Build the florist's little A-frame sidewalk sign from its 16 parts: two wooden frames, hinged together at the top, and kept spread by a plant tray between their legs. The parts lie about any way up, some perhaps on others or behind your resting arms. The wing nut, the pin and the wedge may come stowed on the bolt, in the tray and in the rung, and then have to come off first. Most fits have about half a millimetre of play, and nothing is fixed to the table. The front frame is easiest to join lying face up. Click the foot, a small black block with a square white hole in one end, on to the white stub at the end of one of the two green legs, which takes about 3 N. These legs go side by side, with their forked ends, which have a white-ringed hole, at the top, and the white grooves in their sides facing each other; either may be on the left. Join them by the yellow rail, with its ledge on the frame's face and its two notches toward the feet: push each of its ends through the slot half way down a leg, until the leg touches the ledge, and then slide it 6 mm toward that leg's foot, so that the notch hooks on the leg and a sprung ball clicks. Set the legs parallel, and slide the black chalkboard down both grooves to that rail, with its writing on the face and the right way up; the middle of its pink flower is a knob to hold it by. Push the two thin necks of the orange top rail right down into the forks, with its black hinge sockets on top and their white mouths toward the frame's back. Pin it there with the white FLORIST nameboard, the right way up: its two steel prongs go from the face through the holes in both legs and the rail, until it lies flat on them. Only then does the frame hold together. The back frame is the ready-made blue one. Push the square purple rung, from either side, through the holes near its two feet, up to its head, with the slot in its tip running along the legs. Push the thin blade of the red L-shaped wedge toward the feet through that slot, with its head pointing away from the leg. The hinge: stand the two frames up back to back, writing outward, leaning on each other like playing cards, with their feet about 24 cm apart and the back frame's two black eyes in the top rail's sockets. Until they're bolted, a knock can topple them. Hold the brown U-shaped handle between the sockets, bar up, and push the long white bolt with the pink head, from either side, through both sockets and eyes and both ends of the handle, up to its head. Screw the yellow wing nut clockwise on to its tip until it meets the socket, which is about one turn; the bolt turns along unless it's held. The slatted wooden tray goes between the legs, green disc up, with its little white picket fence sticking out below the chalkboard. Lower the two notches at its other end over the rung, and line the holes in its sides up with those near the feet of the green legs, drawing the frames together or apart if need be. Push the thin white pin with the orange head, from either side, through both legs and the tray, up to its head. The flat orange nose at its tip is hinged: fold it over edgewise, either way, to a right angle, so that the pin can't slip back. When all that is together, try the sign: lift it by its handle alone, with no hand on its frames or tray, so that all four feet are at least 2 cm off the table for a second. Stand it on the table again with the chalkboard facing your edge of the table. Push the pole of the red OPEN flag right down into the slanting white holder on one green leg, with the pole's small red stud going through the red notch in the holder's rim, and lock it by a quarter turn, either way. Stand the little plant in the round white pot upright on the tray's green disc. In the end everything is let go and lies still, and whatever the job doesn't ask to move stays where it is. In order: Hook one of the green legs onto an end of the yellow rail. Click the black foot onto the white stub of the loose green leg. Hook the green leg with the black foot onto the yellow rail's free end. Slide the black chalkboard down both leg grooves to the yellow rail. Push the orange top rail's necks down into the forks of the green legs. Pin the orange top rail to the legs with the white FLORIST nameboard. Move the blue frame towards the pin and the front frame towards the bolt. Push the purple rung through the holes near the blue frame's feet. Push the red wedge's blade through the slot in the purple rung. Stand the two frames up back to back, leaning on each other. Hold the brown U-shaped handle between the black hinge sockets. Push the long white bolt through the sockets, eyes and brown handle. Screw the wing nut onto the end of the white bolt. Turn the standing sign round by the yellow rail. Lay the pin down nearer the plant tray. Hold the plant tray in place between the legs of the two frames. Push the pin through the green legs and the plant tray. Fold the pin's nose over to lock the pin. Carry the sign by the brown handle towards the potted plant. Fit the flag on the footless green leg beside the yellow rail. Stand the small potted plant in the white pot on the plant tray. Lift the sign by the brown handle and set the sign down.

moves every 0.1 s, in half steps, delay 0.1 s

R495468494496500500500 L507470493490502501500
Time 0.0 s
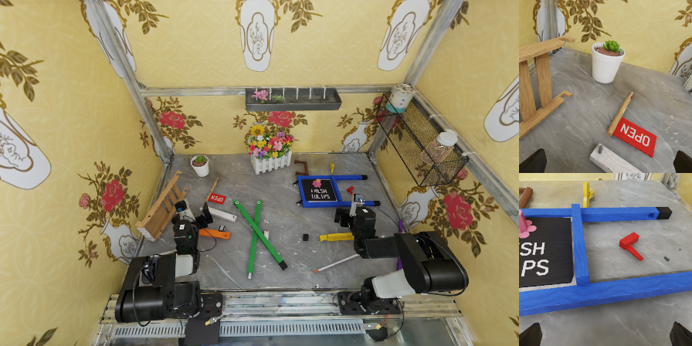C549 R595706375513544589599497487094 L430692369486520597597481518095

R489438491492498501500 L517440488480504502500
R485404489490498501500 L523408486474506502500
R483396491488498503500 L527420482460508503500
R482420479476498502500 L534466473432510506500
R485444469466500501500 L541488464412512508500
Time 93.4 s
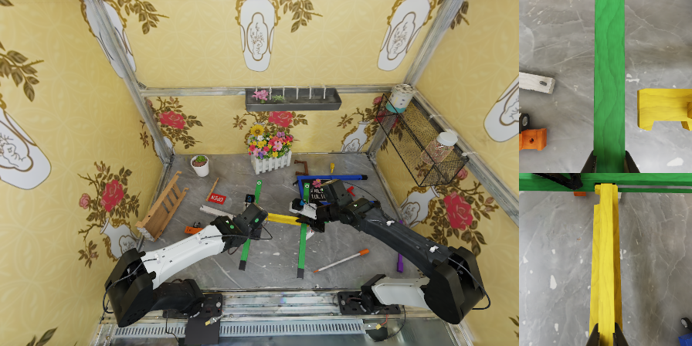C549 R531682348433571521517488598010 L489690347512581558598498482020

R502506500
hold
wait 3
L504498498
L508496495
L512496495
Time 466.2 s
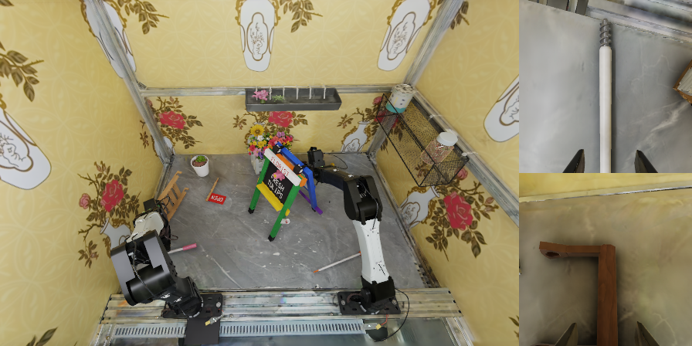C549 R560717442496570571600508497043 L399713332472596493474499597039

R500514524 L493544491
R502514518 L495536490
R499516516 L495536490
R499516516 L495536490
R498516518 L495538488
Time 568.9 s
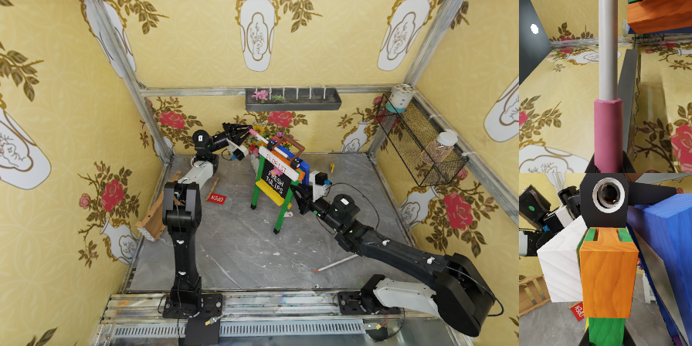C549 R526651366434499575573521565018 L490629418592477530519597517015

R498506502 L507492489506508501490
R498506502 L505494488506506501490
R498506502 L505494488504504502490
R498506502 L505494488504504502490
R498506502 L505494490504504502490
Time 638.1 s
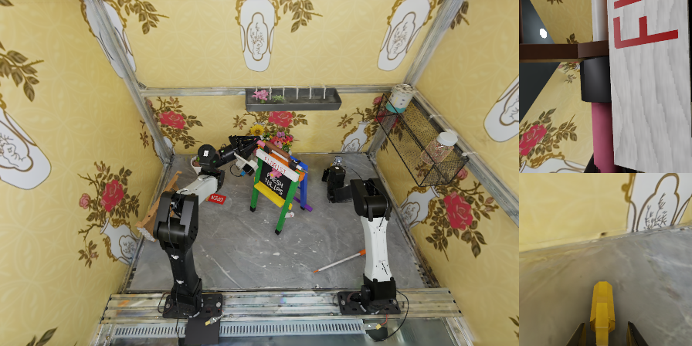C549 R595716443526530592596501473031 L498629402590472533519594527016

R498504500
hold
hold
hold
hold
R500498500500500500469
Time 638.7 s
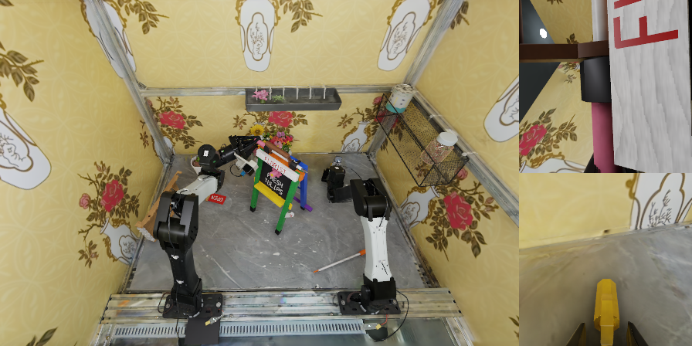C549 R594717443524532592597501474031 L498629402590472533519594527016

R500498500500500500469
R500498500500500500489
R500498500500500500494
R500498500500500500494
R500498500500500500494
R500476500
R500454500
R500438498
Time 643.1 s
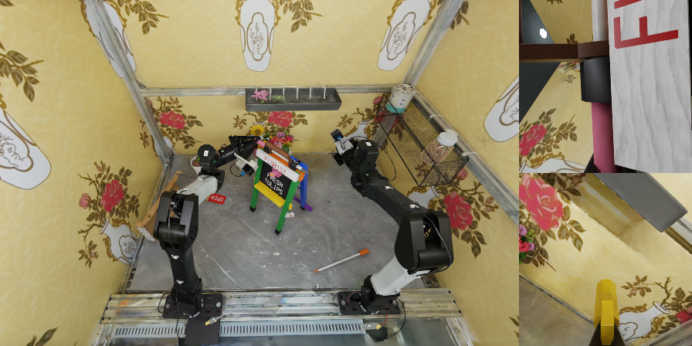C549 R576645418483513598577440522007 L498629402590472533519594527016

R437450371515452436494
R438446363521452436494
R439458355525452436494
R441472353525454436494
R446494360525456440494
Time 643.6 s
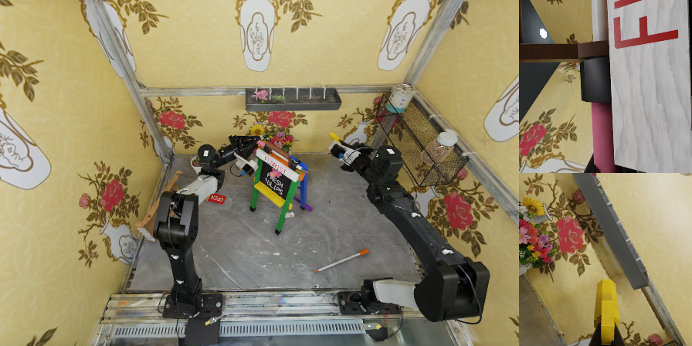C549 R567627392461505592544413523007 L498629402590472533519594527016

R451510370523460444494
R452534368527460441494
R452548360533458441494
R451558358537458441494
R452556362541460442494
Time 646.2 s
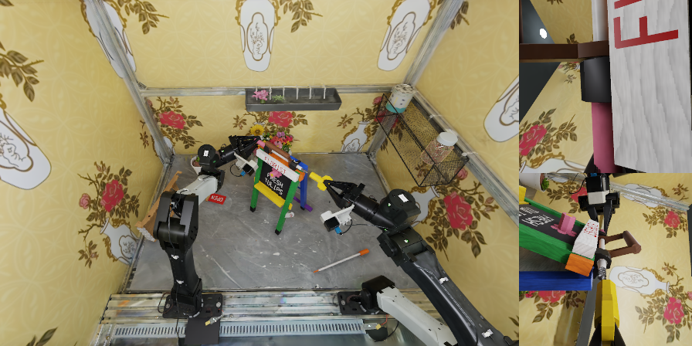C549 R546629351426499567485403483007 L498629402590472533519594527016

R493506509
R499502508
R500498504
R500494500
R500494500
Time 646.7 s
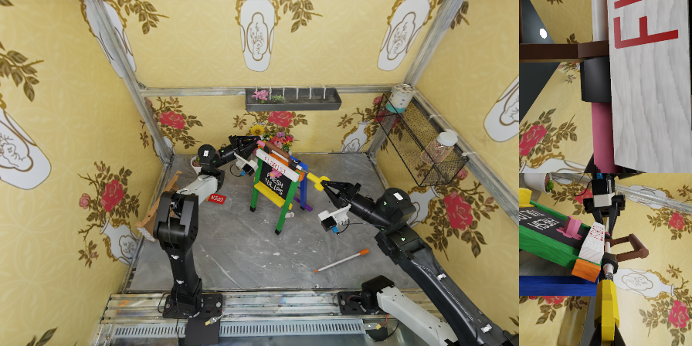C549 R545631352426501567484403484007 L498629402590472533519594527016

R500494500
R500496500
hold
hold
hold
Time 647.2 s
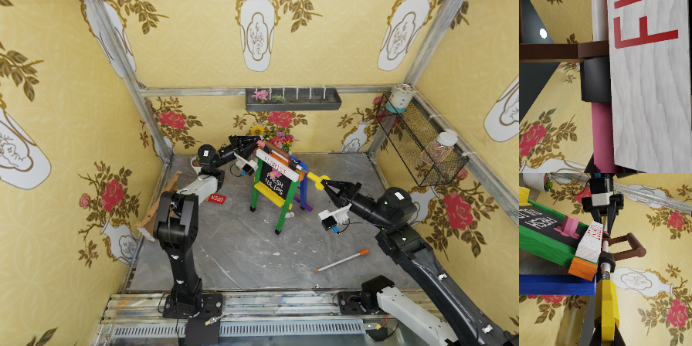C549 R545630352426501568484403484007 L498629402590472533519594527016

hold
hold
hold
R500496500
R500496500
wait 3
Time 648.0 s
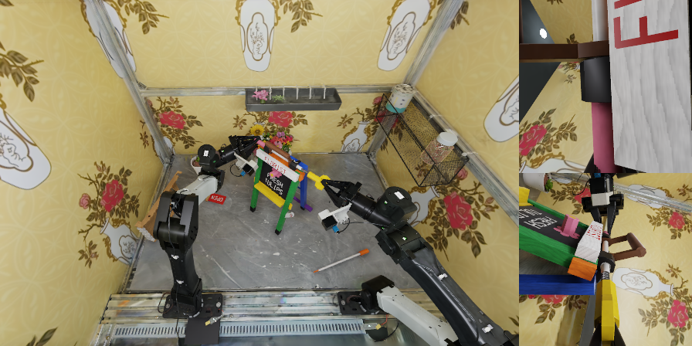C549 R545630352426502568484403484007 L498629402590472533519594527016

hold
R498502502
R496502504
R493502507
R491500509
R491496507
R493490509
R493490509
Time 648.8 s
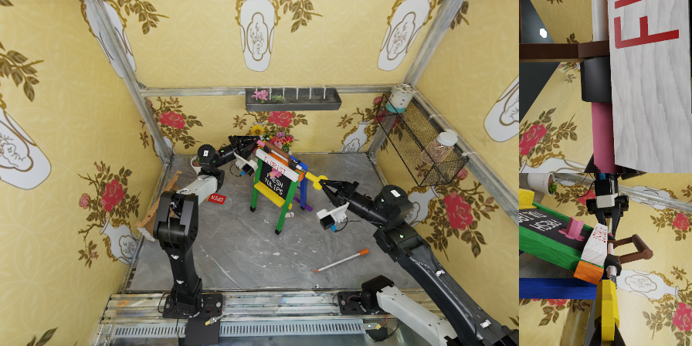C549 R544632353426504567483402486007 L497629402590472534519594527016

R491490509
R493490509506500501494
R495490506506500503494 L504500498
R495490506506500503494 L504500496
R496490504 L506500495
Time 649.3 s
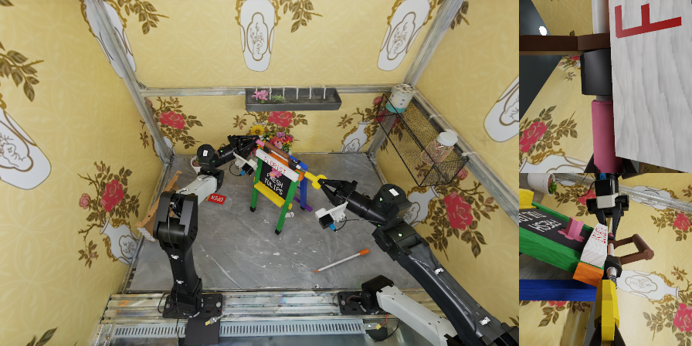C549 R543632354426504567483402486007 L497629403589472535519594527016

R496490504 L506500495
R496492504 L506500495
R496492502 L505500494
R498492502 L507500491
R500494500 L507500491
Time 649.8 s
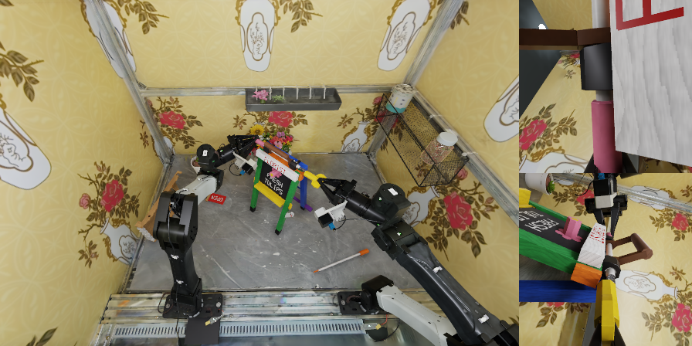C549 R543631354426502567483403485007 L496629403589472535519594526016

L505500494
R502506498
R504510496 L494502503
R504510496 L494502503
R504510496 L496502502
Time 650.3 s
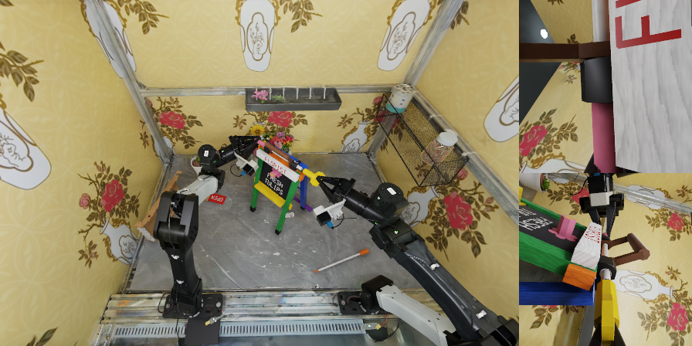C549 R542630356426500567484403483007 L498629402590472533520594527016

R502510498494500499494 L496502502
R502508500494500499494 L496502502
R500508500 L496502502
R500508500 L496502502
R496504502496500498508 L500500500
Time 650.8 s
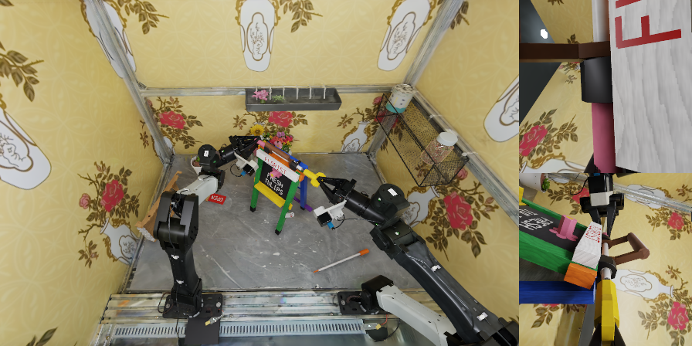C549 R542630355426500567484403483007 L498629402590472533520594527016

R492500505 L504500496500502500500
R491500507494500503500 L502500496
R489500509491500507500 L502500496
R489498509471498531500 L502500496
R489496507450496551500 L502500496
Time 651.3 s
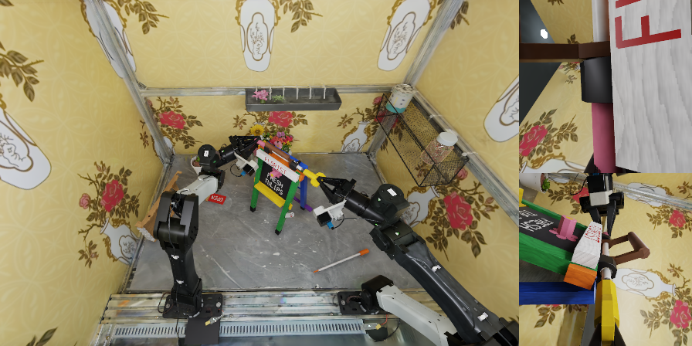C549 R542630355426501568487402487007 L498629402590472533520594527016

R489496507434496568500 L502500496
R490498505426496577500 L502500496
R490500505421496581500 L502500496
R492504505419496583500 L502500496
R492504503417496584500
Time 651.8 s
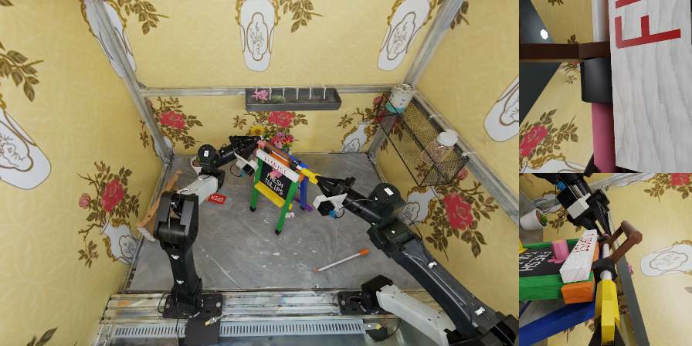C549 R541631356426499567521405522007 L498629402590472533520594527016

R492504503417496584500
R492504503417496584500
R492504503417496586500
R494504503417496586500
R494502503417496586500
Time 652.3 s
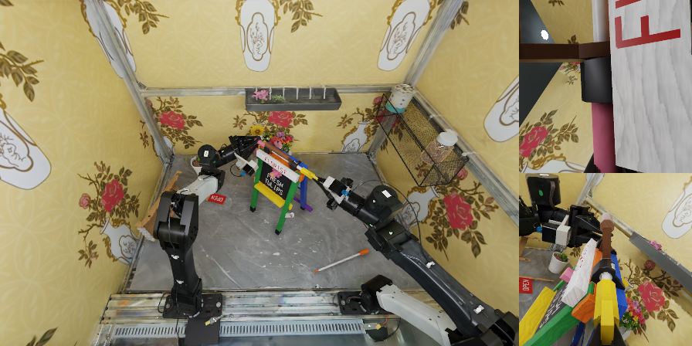C549 R540631356427496568562453563007 L498629401590472533520594527016

R494502503417496584500
R494502501417498584500
R494502501417498584500
R494502501417498584500
R494500503417496584500
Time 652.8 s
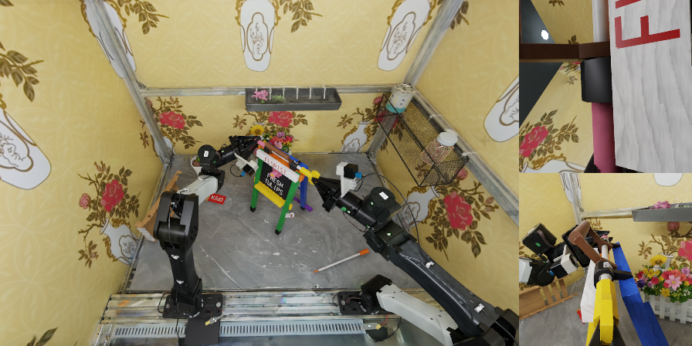C549 R539631357429495571568522570007 L498629401590472533520594527016

R494500501417496584500
R494500501417496584500
R494498503417496584500
R494498503417496582500
R494498503415496582500
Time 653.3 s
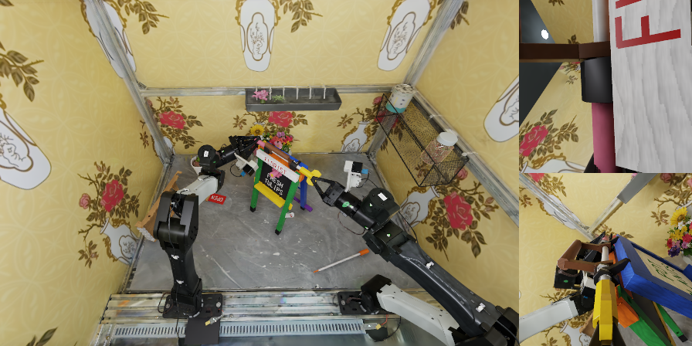C549 R539631357431495572540580544007 L498629401590471533520594527016

R494498505415496582500
R494498505415496582500
R495496506415496582500
R493498507415496582500
R493498507439498558500
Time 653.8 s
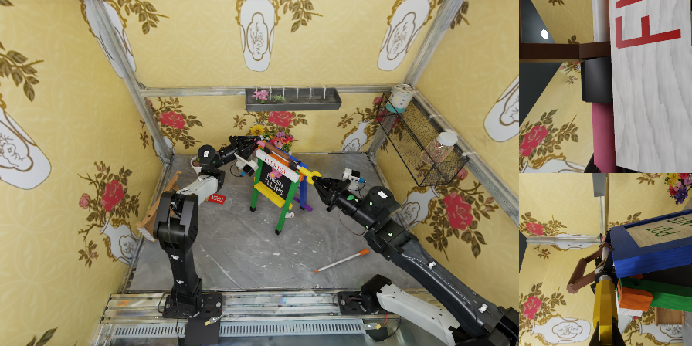C549 R539630357432498574492600496007 L498629401590471533520594527016

R494498505463498535500
R494498505481500516500
R494498505491500507500
R494498505
R494498505
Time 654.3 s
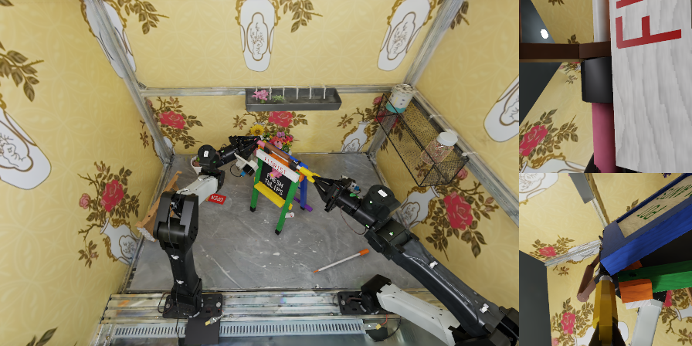C549 R539630357432499574473593476007 L498629401590472533520594527016

R496496502
R498494500
R498494500
R498494502
R498494500
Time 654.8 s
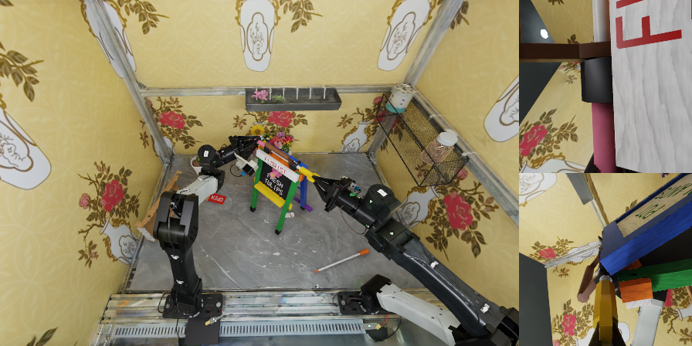C549 R539630356433501574472592474007 L498629401590472533520594527016

R498494500
R498496500
R498496500
R498496500
R498496500
R500496500504500500540
R500494500504500502540
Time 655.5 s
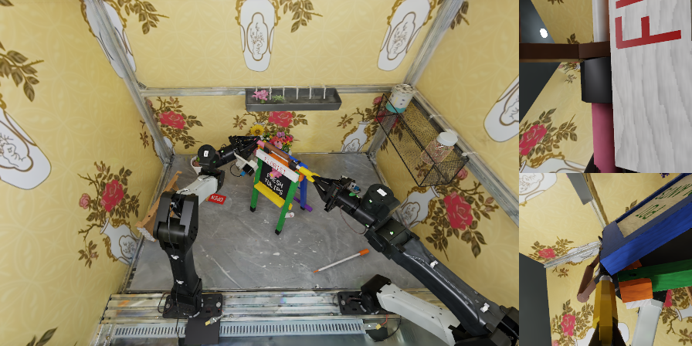C549 R538630357433501574473593474016 L498629401590472533520594526016

R502494498502500502540
R506494495502500502523
R506492495502500502514 L498502504
R506494495 L498502504
R504498498 L498502504
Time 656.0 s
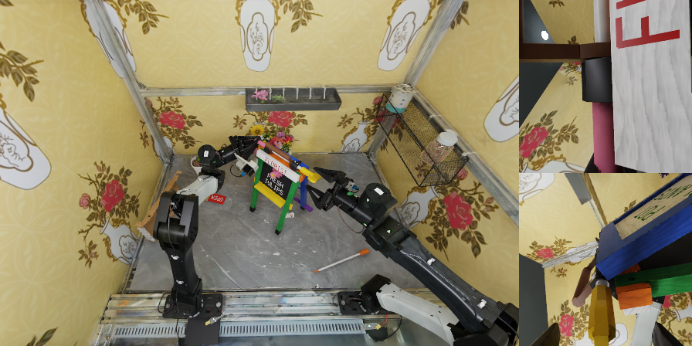C549 R537631357432501574473593474068 L498629401590472532520594527016

hold
L500502504
R500506500529500467500 L500502504
R502506502561498435500 L498502504
R502508502586498408500
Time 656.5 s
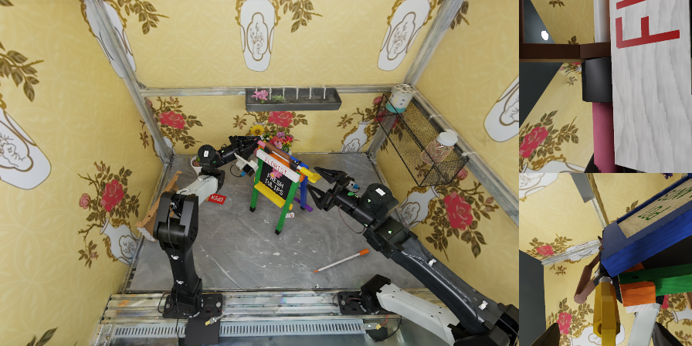C549 R538630357432500574479596481068 L498629401590472532520594527016

R502508502601498395500
R500510500609498388500
R498514500612498384500
R498518502612498384500
R498522502614498382500
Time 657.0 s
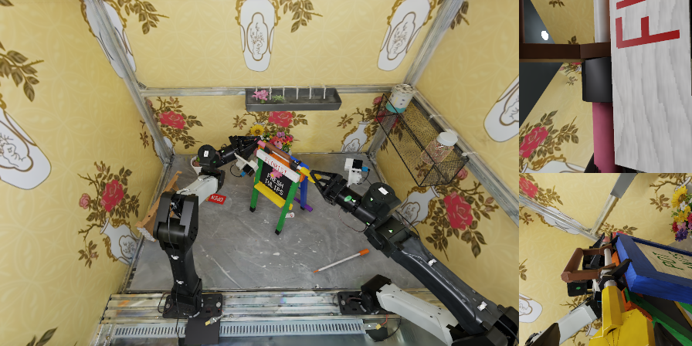C549 R539629357431498572532589533068 L498629401590472532520594527016

R498522502614500382500
R496522502614502382500
R494522503612502382500
R496522502612504384500
R496522504612504384500
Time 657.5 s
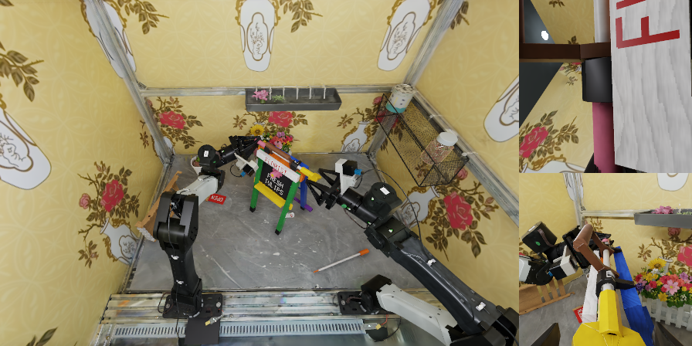C549 R539628357428497569569500572068 L498629401590472532520594527016

R498522504612506384500
R498524504612506384500
R498524504610506384500
R499524506577504415500
R499524506545502446500
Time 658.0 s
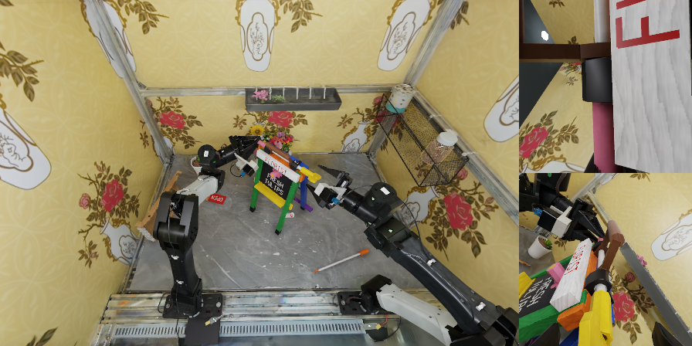C549 R538628357427497569541418539068 L498629401590472532520594527016

R499524506520502472500
R496524504505500486500
R496524504497500492500
R496524504495500494500
R499524506494500497500
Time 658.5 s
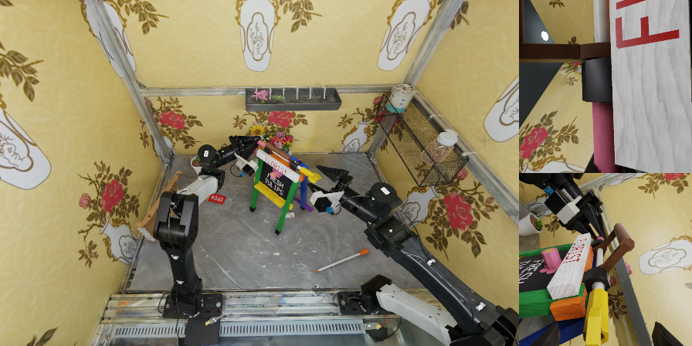C549 R538628357428497569526407524068 L498629401590472532520594527016

R498522504492500499500
R498516502494500501500
R500508500
hold
hold
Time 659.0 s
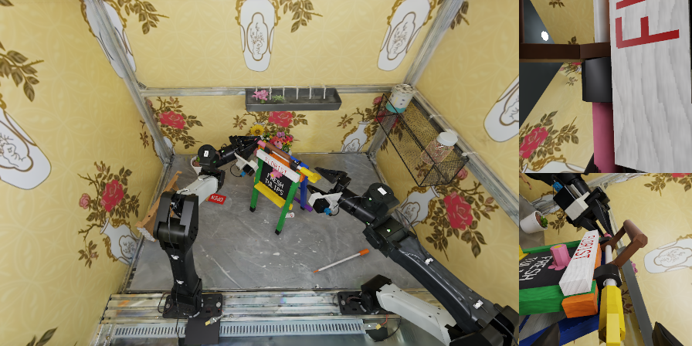C549 R538631358427500569525407526068 L498629401590472532520594527016

hold
hold
R506496497502500500500
R509492493506502499500
R509492493
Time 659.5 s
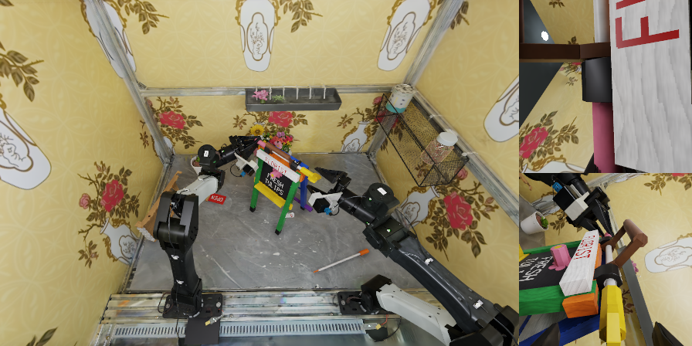C549 R538631358428500569525407526068 L498629401590472532520594527016

R507492493
R504492498
R504496500
R504496500
R502496500
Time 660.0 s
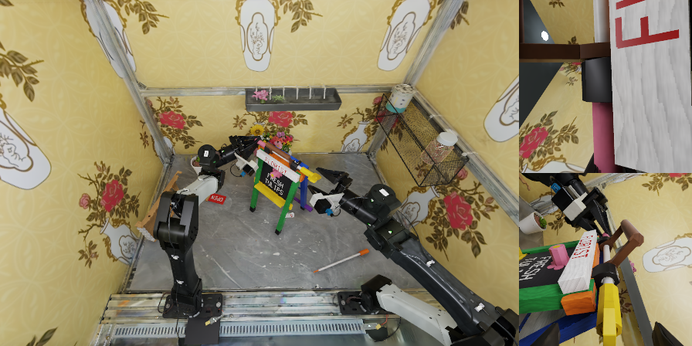C549 R539631357428499569526407525068 L498629401590472532520594527016

R502496498
hold
hold
hold
hold
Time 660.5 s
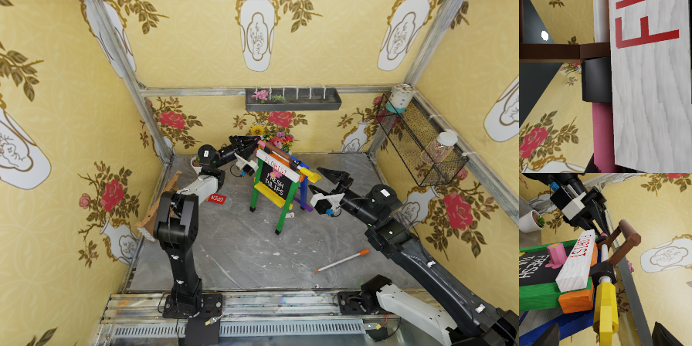C549 R539630357428498569525406524068 L498629401590472532520594527016

hold
R500500500500500500495
R500500500500500500495
R500500500500500500494
R500502500498500500494
R500500500500500500494
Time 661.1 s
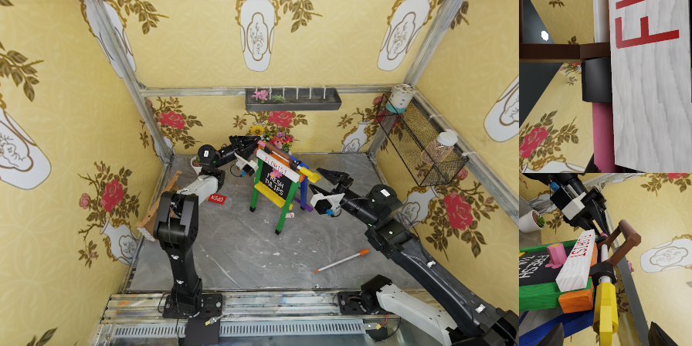C549 R539630357428498569525406524061 L498629401590472532520594527016

R500500500500500500494
R500500500500500500494
R500500500500500500494
R500502500500500500494
R500500500500500500494
